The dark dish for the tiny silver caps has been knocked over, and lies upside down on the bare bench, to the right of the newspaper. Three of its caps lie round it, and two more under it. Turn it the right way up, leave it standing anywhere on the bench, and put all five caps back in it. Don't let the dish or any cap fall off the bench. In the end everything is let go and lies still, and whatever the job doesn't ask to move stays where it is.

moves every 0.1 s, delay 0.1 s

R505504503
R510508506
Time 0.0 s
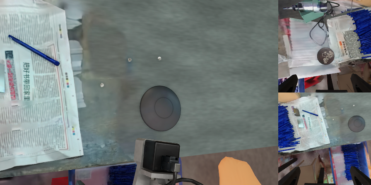C565 R533605233503589546599503487092 L386606248506589545599499489092

R519516513500499500494
R526522520500498499494
R524520522501497500500
R525520525502495500494
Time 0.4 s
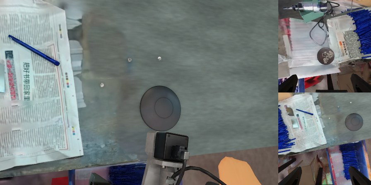C565 R539611235505590543599502484087 L386606248506589545599499489092

R525518527504494500494
R527521527504494500500
R528523528503494500494
R528523528504494500494
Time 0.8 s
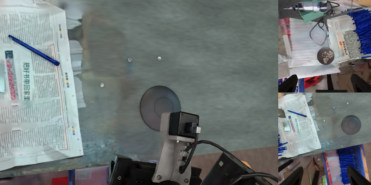C565 R550619242505591542599502484079 L386606248506589545599499489092

R528522529504495499500
R529522528504495499494
R529522529504495500494
R530522528504495500500
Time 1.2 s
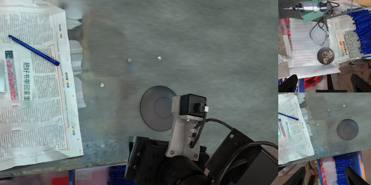C565 R559628249504591541599502486070 L386606248506589545599499489092

R530520529504495499494
R531515531505495498494
R532512532506495498500
R533513531506495498494
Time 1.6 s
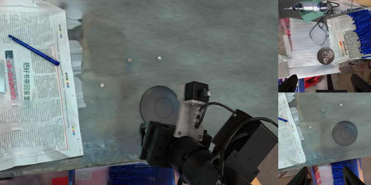C565 R567637254503592539599502487065 L386606248506589545599499489092

R533515530506495499494
R531515529505495499500
R529514528505495499495
R526511526505495499495
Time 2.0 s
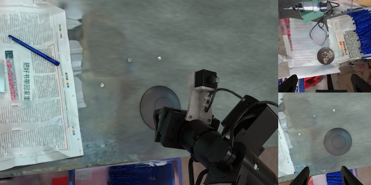C565 R577645261504592540599501488058 L386606248506589545599499489092

R522509522505496499500
R518507520505496500500
R513504515504496500500
R511502515504496500500
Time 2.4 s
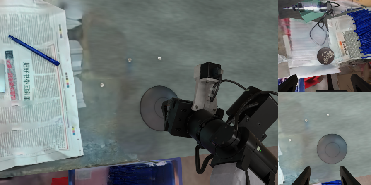C565 R585650267504591541599500489054 L386606248506589545599499489092

R509502513504497500500
R509502512504497501500
R508503511503497501500
R509502511503497501500
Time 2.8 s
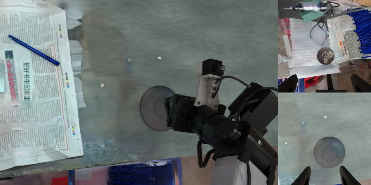C565 R587651268505591541599500489054 L386606248506589545599499489092

R507502510503497501500
R506503509503497501500
R504502507503497502500
R503501507503497502500
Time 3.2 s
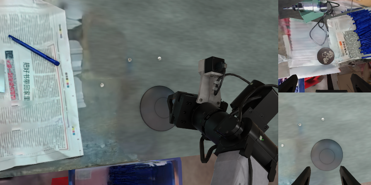C565 R589652270505591541599499489054 L386606248506589545599499489092

R502499507503497501500
R501498506503497501500
R500498506503497501500
R500498506503497501500
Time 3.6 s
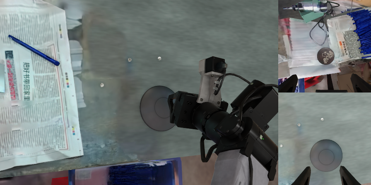C565 R589653270505591542599500490054 L386606248506589545599499489092

R500499505502497501500
R500500503
hold
hold
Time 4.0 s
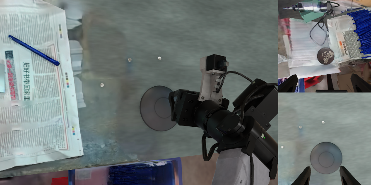C565 R590652272503590544600500492054 L386606248506589545599499489092

hold
hold
R500504503
R501509506
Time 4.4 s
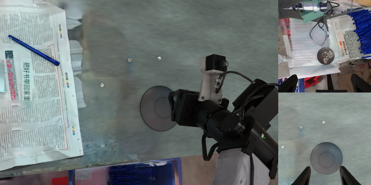C565 R589652272503590544600501493054 L386606248506589545599499489092

R503519515498501501500
R503527523497501501500
R504532529496501500500
R500535530495501501500
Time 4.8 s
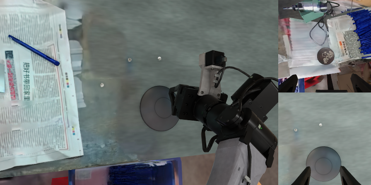C565 R593660278502590544600501493054 L386606248506589545599499489092

R495524521495501500500
R495525513495502500500
R496524506494503500500
R499523506495504499500
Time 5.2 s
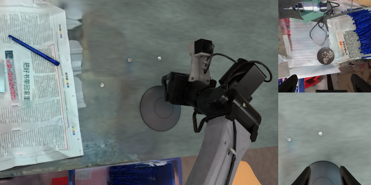C565 R593668284500591542600502495054 L386606248506589545599499489092

R498525505496504499500
R496522503496503499500
R497519504497503498500
R497521502497503498500
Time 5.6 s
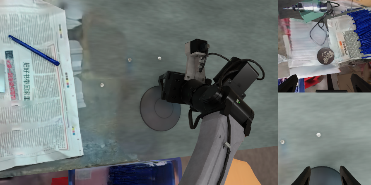C565 R593672285500591542600502494054 L386606248506589545599499489092

R496521501496503499500
R495521500496502499500
R496519501497502498500
R496517500497502498500
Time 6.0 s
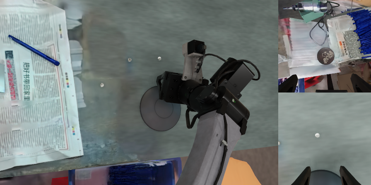C565 R593675285500591541600503494054 L386606248506589545599499489092

R495518500497502498500
R496516501497502498500
R496514501497502498500
R496512501497502498500
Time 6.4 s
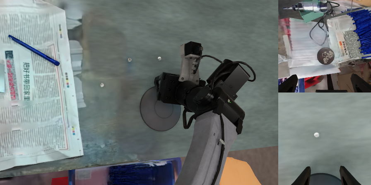C565 R593678285500591541600503494054 L386606248506589545599499489092

R495512500496502498500
R495513499496502499500
R494513499496502499500
R494513499496502499500
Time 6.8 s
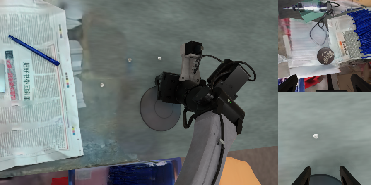C565 R594678285501591541600502494054 L386606248506589545599499489092

R495511499497502499500
R497507499
R497507497
R497507496497501501500
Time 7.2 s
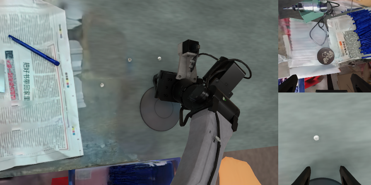C565 R593679286503591541600500492054 L386606248506589545599499489092

R496507496497500501500
R496507495497500501500
R496507495497500501500
R496507495497500501500
R496507495497500501500
R496507495497500501500
R496507495497500501500
R496506494497500501500
R496504494497500501500
R496502491497499501500
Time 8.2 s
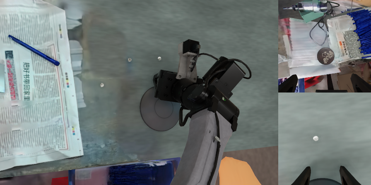C565 R593679287503591541600500491054 L386606248506589545599499489092

R495499488496499502500
R495497482495499502500
R494495477494499502500
R494494470493500502500
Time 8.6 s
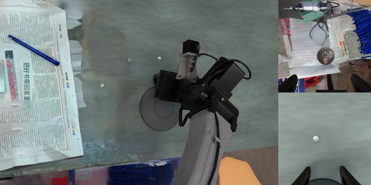C565 R593679286504591542600500491054 L386606248506589545599499489092

R495493464492499502500
R497493461491499502500
R497492460491499502500
R499492457491500502500
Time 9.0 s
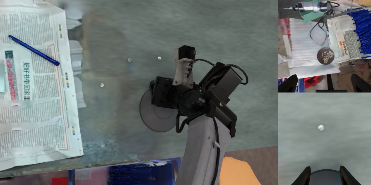C565 R590679281503592538600500492054 L386606248506589545599499489092

R500492454491500502500
R501493454491500502500
R501493456491500501500
R501493463492500501500
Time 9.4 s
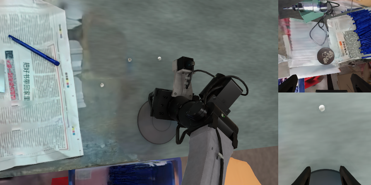C565 R590679273502594534600500492054 L386606248506589545599499489092

R501494465492499501500
R501494466492499501500
R501494465492500502500
R501494465492500502500
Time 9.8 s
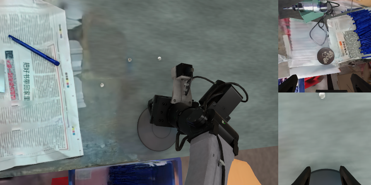C565 R589679269503595533600500493054 L386606248506589545599499489092

R502495467492500502500
R501496466491500502500
R501496465491501503500
R501496463491501503500
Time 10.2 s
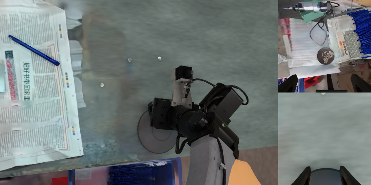C565 R589679268503595532600499493054 L386606248506589545599499489092

R501497463491501503500
R501497465491501503500
R501498467491501503500
R501498468491501503500
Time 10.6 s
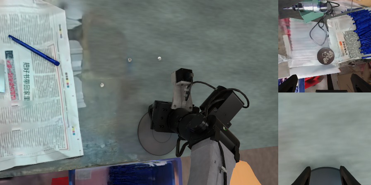C565 R589678267503595532600499494054 L386606248506589545599499489092

R501498469491501503500
R501498469491501503500
R501498469491501503500
R500498470491502503500
R498499476492501503500
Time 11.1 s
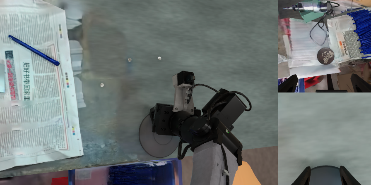C565 R591677263503595530600499493054 L386606248506589545599499489092

R495501484494501503500
R492502490495500503500
R492502492496500503500
R493502493496500503500
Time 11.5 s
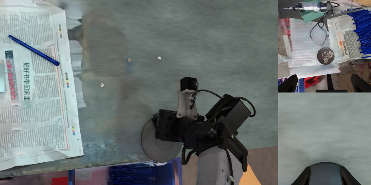C565 R591677260503596527600499492054 L386606248506589545599499489092

R493503495497500503500
R494503496498500502500
R494503497498500502500
R494503498
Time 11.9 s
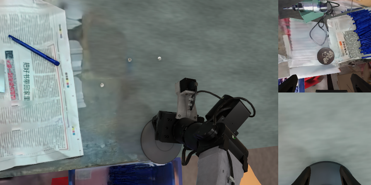C565 R591677259503597525600499492054 L386606248506589545599499489092

R495503499
R495503499
R495503499
R495503499
R495503499
R495503499
R495503499
R495503499
R496503500
R496503499
R497503499
R497503499
R497503500
R497503500
R497503500
R497503500
R497503500
R497503500
R497503497
R497504495
R496505493498500502500
R497505493
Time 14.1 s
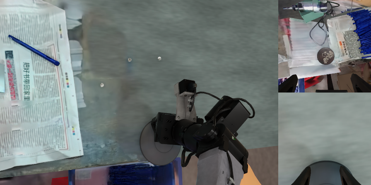C565 R590677258503597524600499492054 L386606248506589545599499489092

R498505495
R498505495
R498505496
R498505496
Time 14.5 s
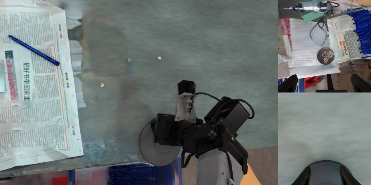C565 R590677257503597524600499492054 L386606248506589545599499489092

R498505496
R499505496
R499506496
R499506497
R499505497
R499505497
R499505497
R499506497
R499505497
R498505494
R498505491498500502500
R498505491
R499506490
R499506487497500502500
R500506488498500502500
